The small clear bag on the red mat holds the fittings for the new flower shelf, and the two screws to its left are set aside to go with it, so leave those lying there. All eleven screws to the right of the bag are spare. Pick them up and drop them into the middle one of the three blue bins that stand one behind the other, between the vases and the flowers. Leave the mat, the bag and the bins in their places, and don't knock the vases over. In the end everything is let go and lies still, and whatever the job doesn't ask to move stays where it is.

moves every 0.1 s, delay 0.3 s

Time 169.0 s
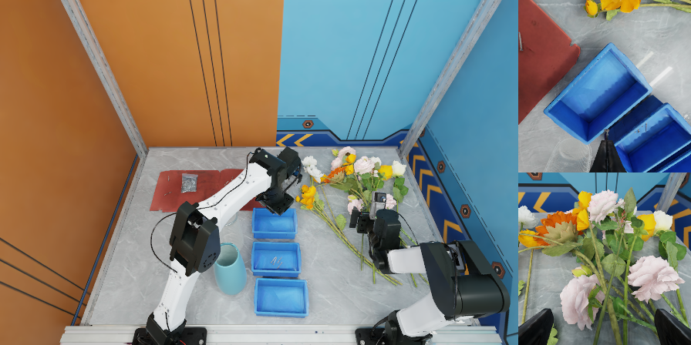C551 R591705376515541590599495486094 L512690362512599508571497429001

L485558469497493508500
L489559486499494506500
L496549500501495503500
L499542502502496502500
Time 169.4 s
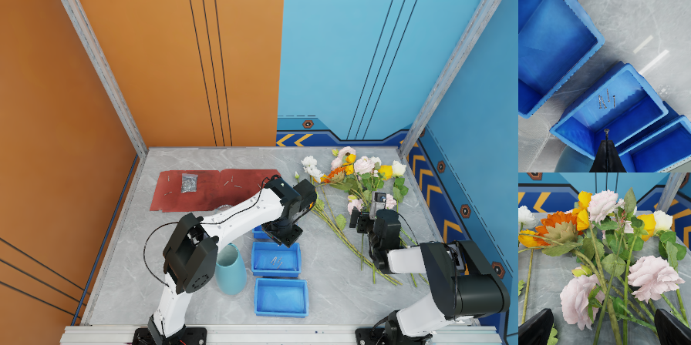C551 R591705376515541590599495486094 L511701337501600497573497432001

L499531502502497503500
L497525500501498504500
L495521499500498505500
L492521498499498507500
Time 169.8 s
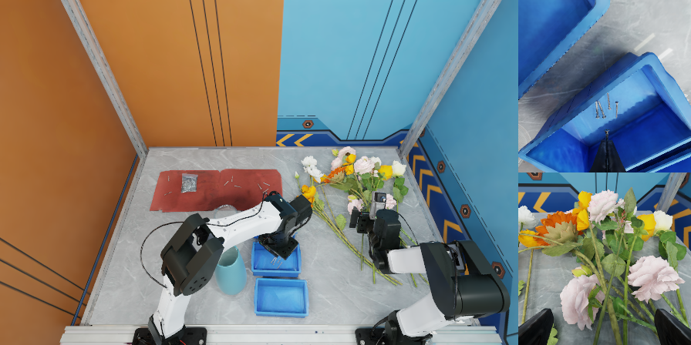C551 R591705376515541590599495486094 L511709337503600498575497434001

L491520497498499507500
L490520496498499508500
L490520496498499508500
L491520495498499508500
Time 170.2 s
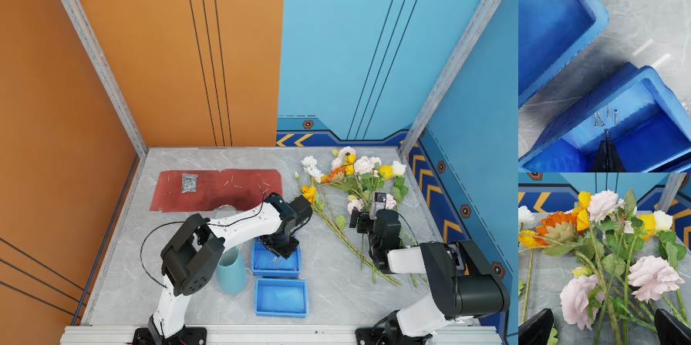C551 R591705376515541590599495486094 L512710338505600500576496435001

L490520496498499508500
L490520496498499508500
L490520496498499508500
L490520496498499508500
L490520496498499508500
L490519497498499507500
L492514497498499505500
L496507498
L498502499
